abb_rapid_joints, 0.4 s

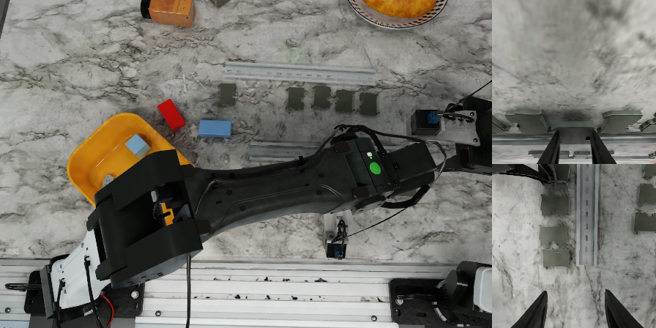R joints -10 82 56 -66 -23 -99, 228 -276 92, 2 39 -92, 100 -3 1, 54. L joints -71 130 103 -57 -17 112, 194 -115 28, 31 0 -95, 4 100 1, 29. Camera 7 -6 712, 30 6 -95, 2 -100 -5
T_ROB_R: MoveAbsJ [-10.3,82.2,56.0,-66.5,-23.5,-98.8], vmax, fine, tool0;
T_ROB_R: g_MoveTo 53.6;
T_ROB_L: MoveAbsJ [-71.0,129.5,103.2,-57.4,-16.9,111.7], vmax, fine, tool0;
T_ROB_L: g_MoveTo 29.1;

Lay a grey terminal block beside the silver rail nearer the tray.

T_ROB_R: MoveAbsJ [-20.5,86.1,59.0,-70.1,-22.5,-109.8], vmax, fine, tool0;
T_ROB_L: MoveAbsJ [-71.1,130.0,101.6,-55.3,-17.2,111.5], vmax, fine, tool0;
T_ROB_L: g_MoveTo 18.8;
